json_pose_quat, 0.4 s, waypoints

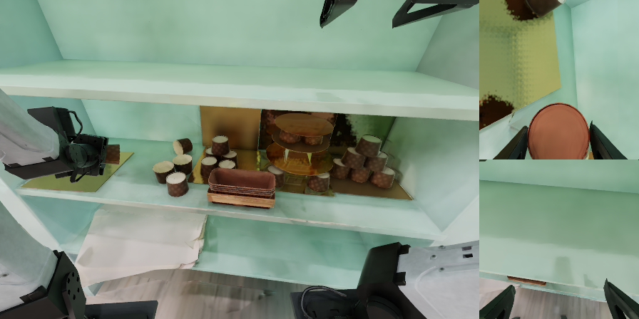R 194 -176 418, 83 -2 -55, -2 -100 2, 92. L 412 366 87, 86 17 -48, 51 -18 84, 58. Camera -94 -4 402, 82 -6 -56, -6 -100 2
{"right": {"position": [0.194, -0.176, 0.418], "rotation": [0.011, 0.881, -0.004, 0.473], "gripper": 0.092}, "left": {"position": [0.412, 0.366, 0.087], "rotation": [0.265, 0.634, 0.582, 0.434], "gripper": 0.058}}

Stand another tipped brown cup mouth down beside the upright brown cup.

{"right": {"rotation": [0.010, 0.881, -0.005, 0.473]}, "left": {"position": [0.442, 0.410, 0.087], "rotation": [0.090, 0.735, 0.407, 0.535], "gripper": 0.057}}
